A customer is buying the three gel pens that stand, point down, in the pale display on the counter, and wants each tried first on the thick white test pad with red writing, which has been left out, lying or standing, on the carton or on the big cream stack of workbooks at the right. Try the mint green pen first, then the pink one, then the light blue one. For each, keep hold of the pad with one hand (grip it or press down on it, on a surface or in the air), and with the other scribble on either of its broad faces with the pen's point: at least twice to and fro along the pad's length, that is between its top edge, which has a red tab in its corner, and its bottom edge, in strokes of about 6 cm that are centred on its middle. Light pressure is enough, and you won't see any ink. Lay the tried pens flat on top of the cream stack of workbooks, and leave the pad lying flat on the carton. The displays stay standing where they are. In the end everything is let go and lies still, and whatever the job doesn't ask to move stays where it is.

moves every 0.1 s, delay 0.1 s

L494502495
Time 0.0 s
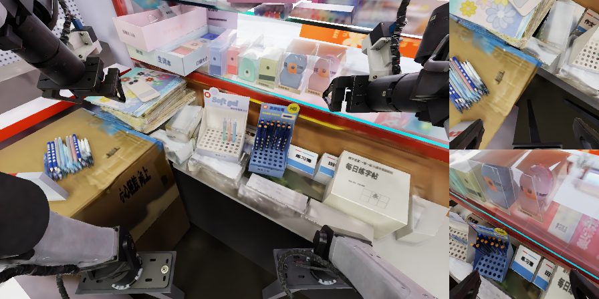C548 R566557345501555584600496501093 L433560345500591542600498503093

L487504490501499500500
L472509477504497500500
L463510466508497500500
L458509459512497503500
L459507461514499506500
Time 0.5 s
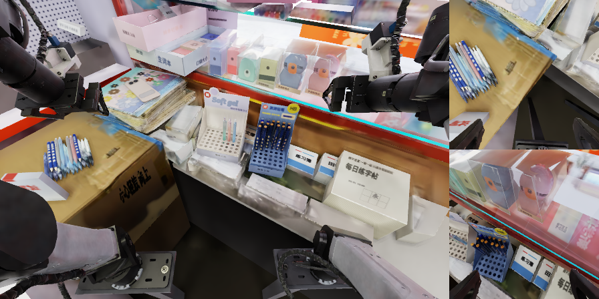C548 R566557345501555584600496501093 L421566336497591542599498513093

L461508464515501510500
L461508466515501513500
L461508465514501517500
L461506465513500521500
L461506464511501525500
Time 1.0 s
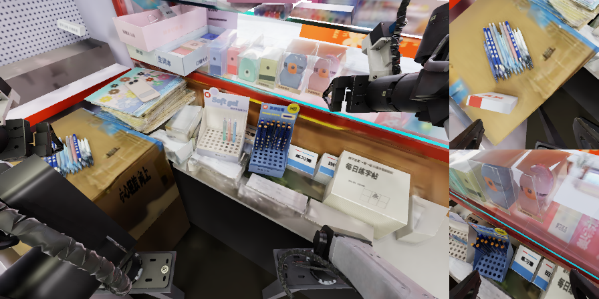C548 R566557345501555584600496501093 L402574316480583551596505529093

L461506464509501527500
L466508474507504523500
L471509486505507518500
L482505501504510512500
L490502508504511507500
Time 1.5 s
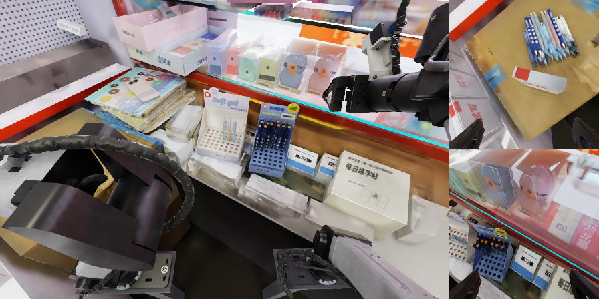C548 R566557345501555584600496501093 L388582300459574554590523537093

L496498509504508504500
L499496507504506503500
L501496505504504502500
L502496505503503501500
L503497504503502500500
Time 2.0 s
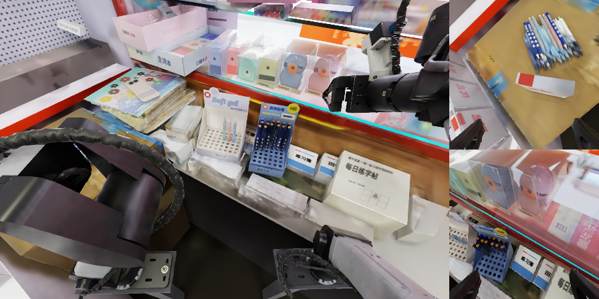C548 R566557345501555584600496501093 L386582301459571557591527531093

L503497504503502500500
L503498504503502500500
L502498503
L502499501
hold
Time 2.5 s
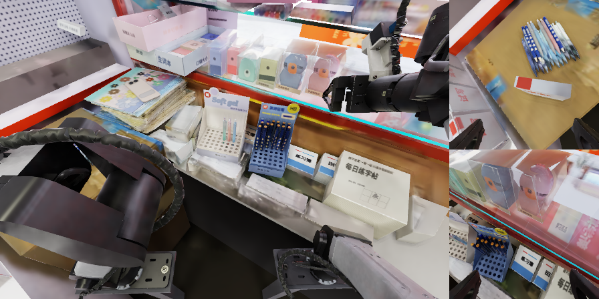C548 R566557345501555584600496501093 L386582303460570560592526530093

hold
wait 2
L500503503499501498500
L500506505499503496500
L499510509499505493500
L498513512498507490500
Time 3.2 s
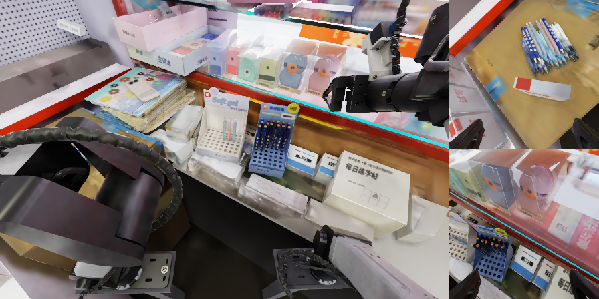C548 R566557345501555584600496501093 L386583303462570560592525529093

L499512513498508491500
L499508513498508492500
L499504510499506495500
L499502508499505496500
L499499506499504498500
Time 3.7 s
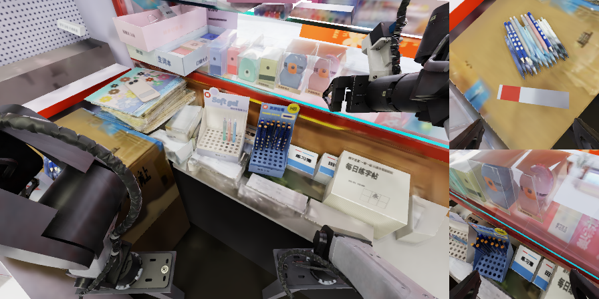C548 R566557345501555584600496501093 L386589307476575562597513521093

L499497505499503499500
L499496504
L499496503
L499496502
L499496502
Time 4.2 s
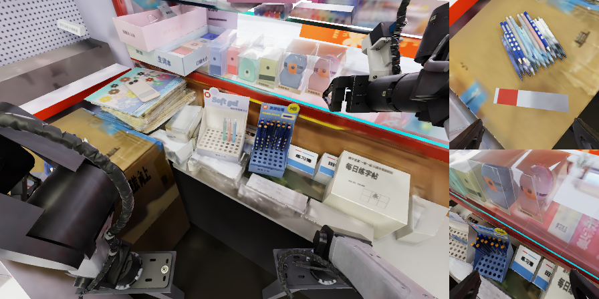C548 R566557345501555584600496501093 L386589308479575562597512519093

L499497501
hold
hold
hold
hold
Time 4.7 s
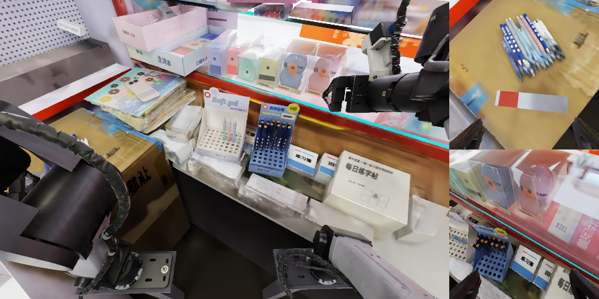C548 R566557345501555584600496501093 L386588309480576562598512518093

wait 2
L499505504500502497500
L499510508499504495500
L500517513499506491500
L501520516498507490500
L501518514498506491500
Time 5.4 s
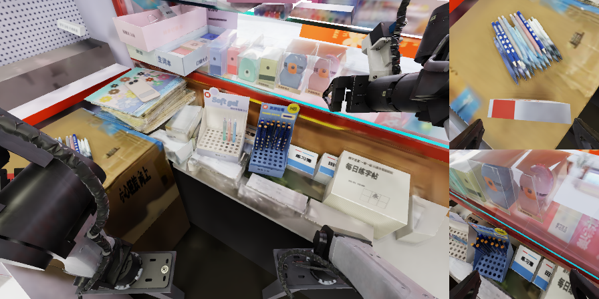C548 R566557345501555584600496501093 L386592312488577562599505513093

L501515512499505493500
L501508506499502496500
L500503502
L499500500500500500495
L499500500500500500495
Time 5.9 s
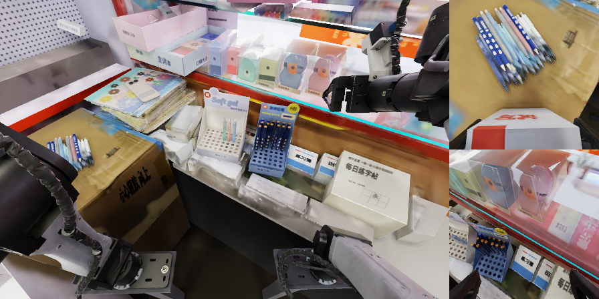C548 R566557345501555584600496501093 L386596315498579561600498507092

L499501499500500500495
L499501499500500500495
L499500499500500500495
L500501500500500500495
L501500500500500500495
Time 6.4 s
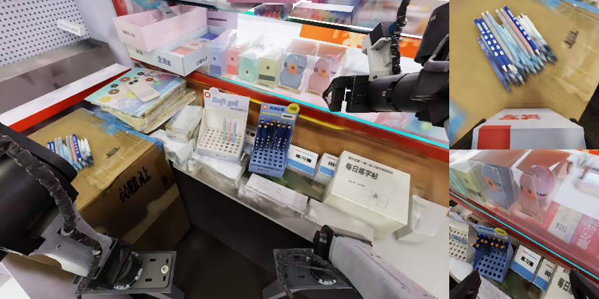C548 R566557345501555584600496501093 L386596315497579562600498507084

L501501500500499499495
L501501499500499499495
L500494500501499502508
L501487500501500505500
L505474503498498511500
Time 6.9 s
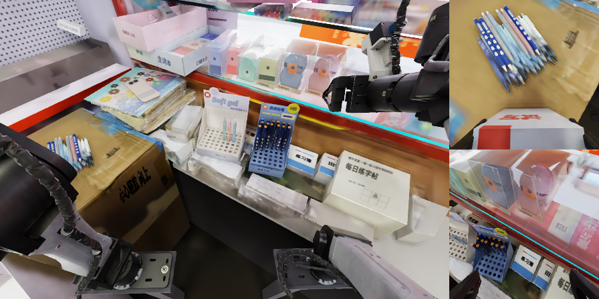C548 R566557345501555584600496501093 L386596315497579562600498507082

L509460507496495517500
L517458516491489517500
L521463522488483514500
L523477528490476508500
L519486530493471506500
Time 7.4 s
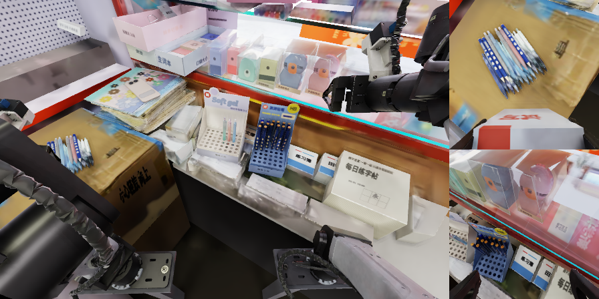C548 R566557345501555584600496501093 L396585323484583554599515506082

L517489533500467506500
L514488537506466509500
L511486542515463513500
L508486546522460515500
L503487546530456516500
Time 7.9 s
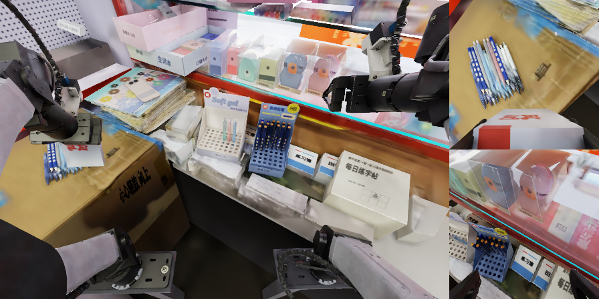C548 R566557345501555584600496501093 L412584340468584545594522525082

L498486546537453517500
L497489542543452516500
L499489539548453514500
L496495532547459511500
L494499527545466509500
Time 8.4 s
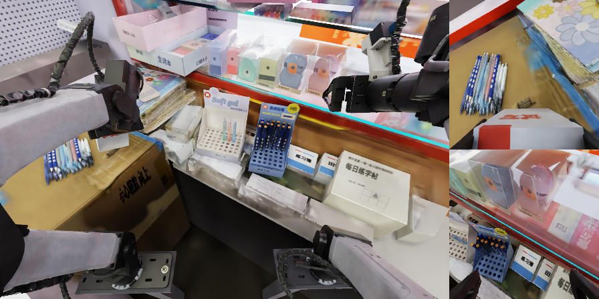C548 R566557345501555584600496501093 L421590357438562548572523565082

L486503518535475507500
L481504513527482505500
L480504509520487504500
L482510507515491503500
L490515501509494502500
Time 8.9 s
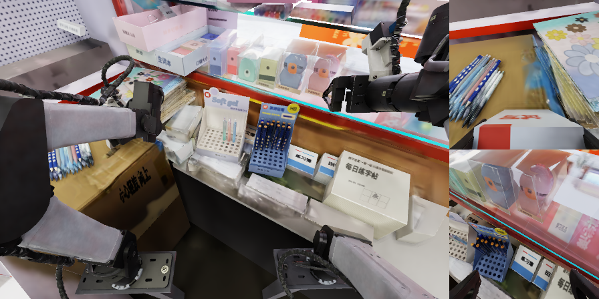C548 R566557345501555584600496501093 L419596364424544548556505583083

L498521496505496501500
L507526490500497499500
L514531485496498497500
L517538482493499494500
L519544480491500491500
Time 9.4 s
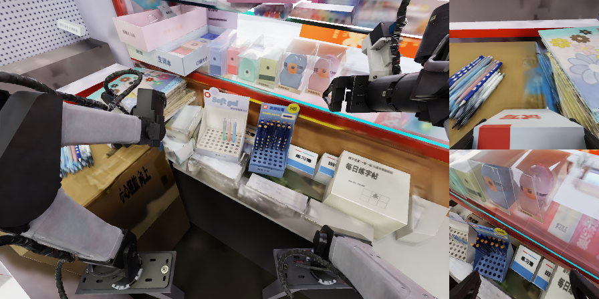C548 R566557345501555584600496501093 L419597364421538548551498586083

L518549480490500488500
L517553480489501486500
L513550483489501486500
L509544485489501487500
L505533486491500491500
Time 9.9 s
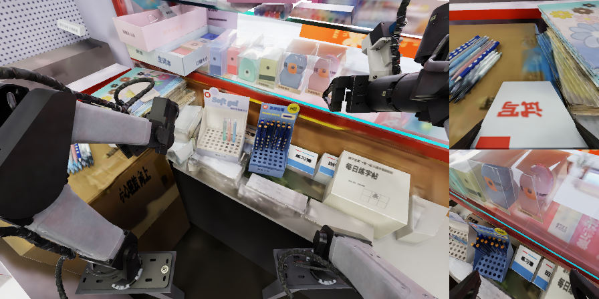C548 R566557345501555584600496501093 L425606361424546546552499586083

L502524488493500494500
L500518490495499496514
L499516490496499497510
L498512491497499499507
L496508492
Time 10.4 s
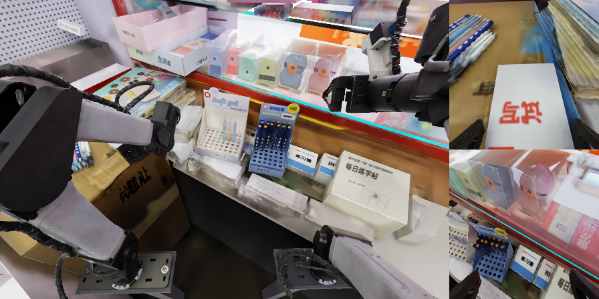C548 R566557345501555584600496501093 L427612360429555545553500585092

L496504494
L496501497
L497500498
L497499498
L498499499
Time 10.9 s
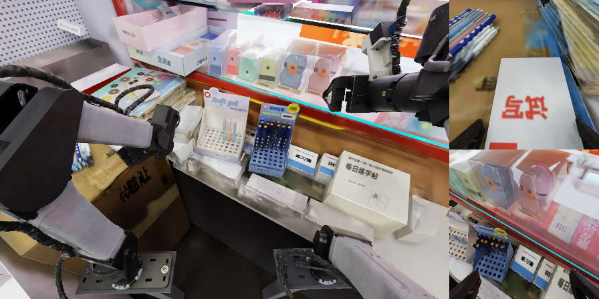C548 R566557345501555584600496501093 L427614358429556543552500585092

L498499499
L498498500
L499498500
L499498500
L499498500
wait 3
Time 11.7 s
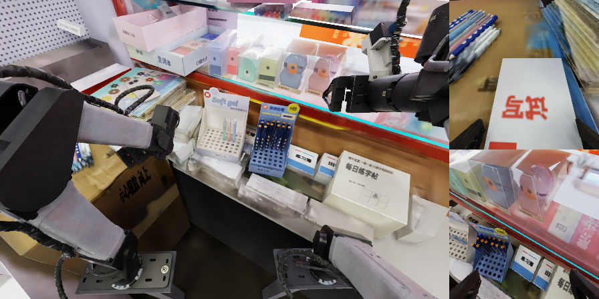C548 R566557345501555584600496501093 L426613358428555543552501585092

hold
R491502503500498499460 L503499502
R483504505499495499460 L505498503
R461509510499490497460 L515490498503505499500
R448513514498487496463 L524482493506509498500
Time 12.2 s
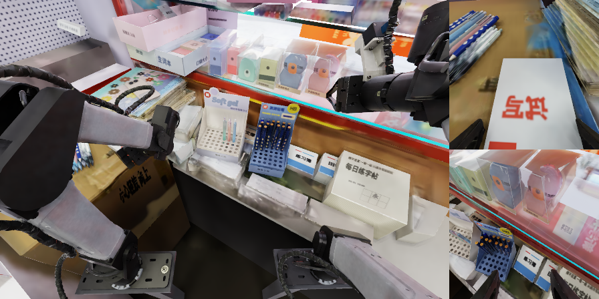C548 R562558345498555583600495506049 L426614358428554543552501586092

R435516518499486494472 L520470490502514494500
R435516520501489493490 L509461489496515490500
R434514519504493493500 L487466497482516483500
R434510519507496493500 L475477503470518478500
R434508517511500494500 L471488507467523470500
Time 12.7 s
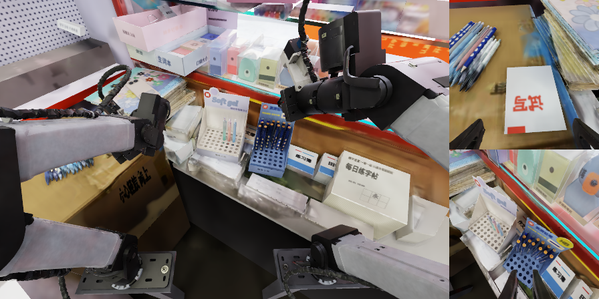C548 R531567348479561577593488535018 L425601355437561548559498580092

R434506515514503496500 L477500504468528464500
R438514514516511500500 L484505499476533459460
R442521515516517504500 L489501499485535455460
R458536517516526511500 L490489497499535452460
R470545519516532517500 L488479498510534451460
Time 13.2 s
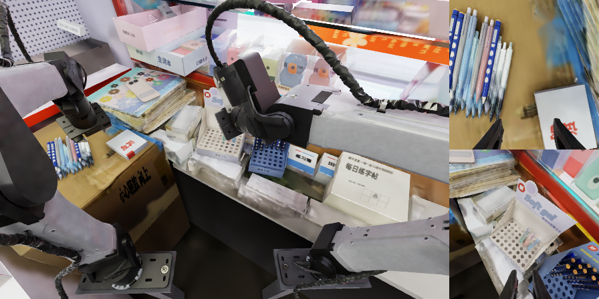C548 R500579350481555581590477537018 L402598356476592532570494571049

R486553521515535521500 L489477496520529453460
R493554522514535523500 L491475496527525455475
R499544526512530520500 L503476501526520464493
R501534529511526517500 L510475506524516473500
R503516527509519513500 L519475511520512483500
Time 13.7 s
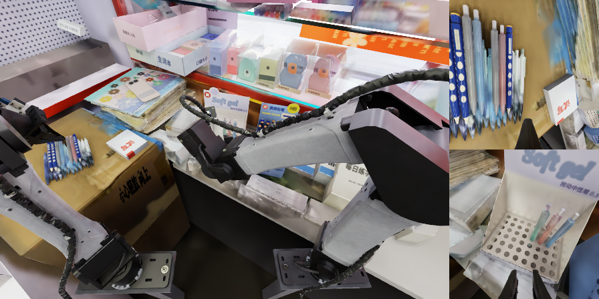C548 R493607356504548588599485503018 L384596350526585545568450554000

R503502523508514509500 L521476513516509489500
R503490518507510507500 L516479511512506492500
R501488512506507505500 L512482511510504494500
R502493507505505503500 L510483510509503495500
R503497505503504501500 L509485510508503495500
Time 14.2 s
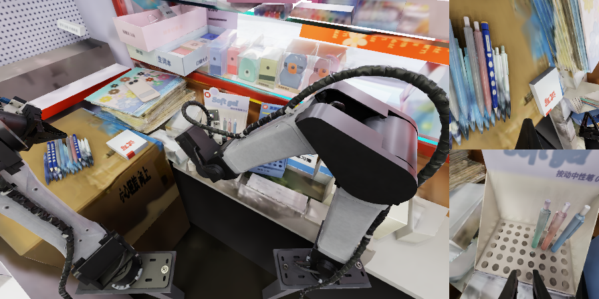C548 R493610362510544589599494491018 L388593351537578550567440544000

R503497505503504500500 L507486509507502496500
R504498504502504500500 L506490507506501497500
R503498504502503500500 L504495505504500497500
R502497503 L503498502
R501498502 L502500501
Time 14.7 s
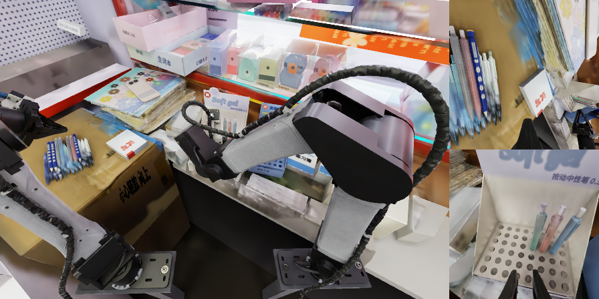C548 R493610362513542590599494489018 L389589353540574554565435539000

hold
hold
L500502499
L500502499
hold
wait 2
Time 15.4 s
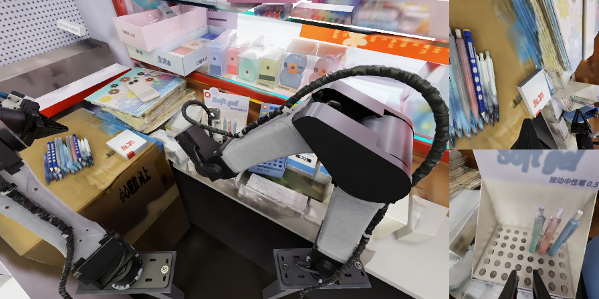C548 R494609363513542590599495488018 L389589353541573555565434539000

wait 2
R501503504500501500500 L504503503499502500500
R503505508500502500500 L510506505498504499500
R505508514499504499500 L522513512496508497500
R506509517499504499500 L532521517494511495500
R506508517499504500500 L538529519492513493500
R506509514499504500500 L540533519491513493500
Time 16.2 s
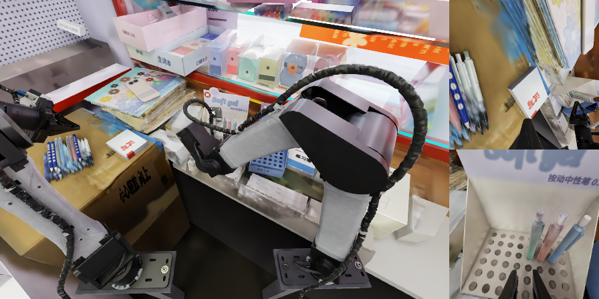C548 R495612368518542589598494483018 L397592358548573549566433534000

R504507510 L532532515491511493500
R501505507 L524531512492509494500
R500502503 L513530507492505494500
R498501501 L506528504493502495500
R497501500 L500525501493501496500
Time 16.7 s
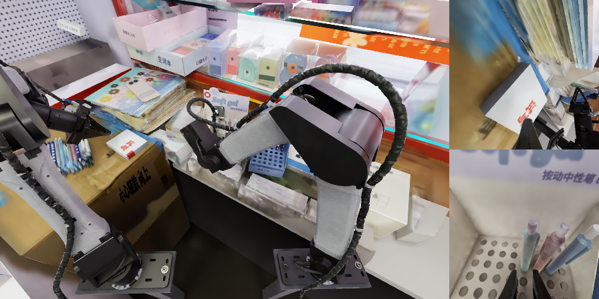C548 R498614372522542588598494479018 L410604364561572534565430531000

R497501500 L498523499493500497500
R497501500 L495525496492501499500
R498502499 L494525494492501502500
R498502499 L493522493493501503500
R499502499 L493519493494502504500
